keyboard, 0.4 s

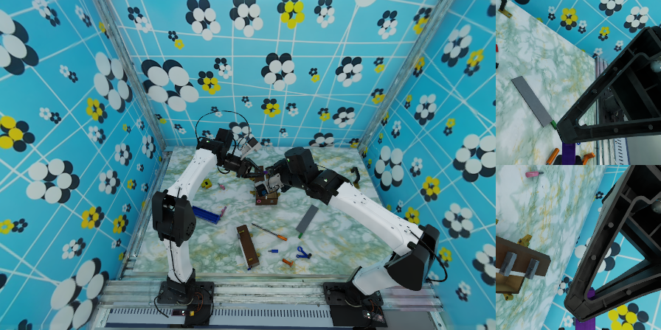R 74 587 460, -52 57 64, -36 -82 43, 22. L 43 595 459, 92 35 -18, 7 -58 -81, 7. Camera 883, -1 77 64, 100 1 0

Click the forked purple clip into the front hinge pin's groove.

R> d2 r4 s6 z2 L> s1 x7
